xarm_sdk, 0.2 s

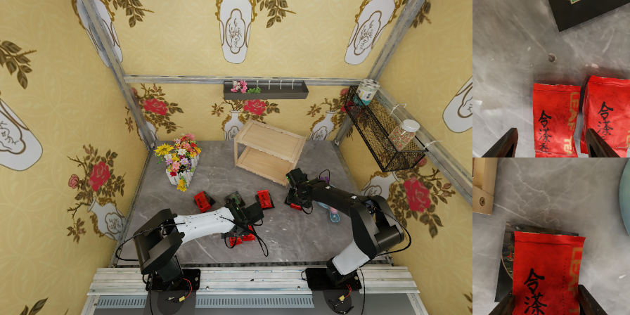R 317 -229 35, 31 -15 -94, -32 -95 5, 50. L 175 77 52, 24 6 -97, 14 -99 -3, 65. Camera -116 71 883, 64 -1 -77, -1 -100 0
right.set_servo_cartesian([317.2, -229.0, 34.9, 177.1, -19.8, -17.9])
right.set_gripper_position(472)
left.set_servo_cartesian([175.1, 77.5, 51.9, -178.3, -14.2, 7.6])
left.set_gripper_position(613)

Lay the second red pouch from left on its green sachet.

right.set_servo_cartesian([330.6, -223.5, 43.7, 179.3, -21.2, -17.6])
right.set_gripper_position(350)
left.set_servo_cartesian([171.8, 77.9, 56.0, -179.6, -15.0, 7.9])
left.set_gripper_position(604)
